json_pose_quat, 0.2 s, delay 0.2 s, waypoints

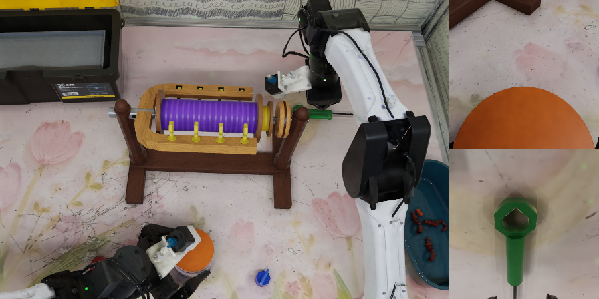R 494 -260 61, 5 -21 -98, 100 -2 6, 30. L 162 19 53, 46 -70 -55, -83 -56 2, 87. Camera -3 -11 843, 43 -4 -90, -1 -100 4
{"right": {"position": [0.494, -0.260, 0.061], "rotation": [0.093, 0.713, 0.693, -0.053], "gripper": 0.030}, "left": {"position": [0.162, 0.019, 0.053], "rotation": [0.230, 0.778, -0.410, 0.416], "gripper": 0.087}}

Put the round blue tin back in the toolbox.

{"right": {"position": [0.493, -0.260, 0.060], "rotation": [0.094, 0.713, 0.693, -0.051]}, "left": {"position": [0.165, 0.017, 0.054], "rotation": [0.224, 0.774, -0.413, 0.424], "gripper": 0.088}}
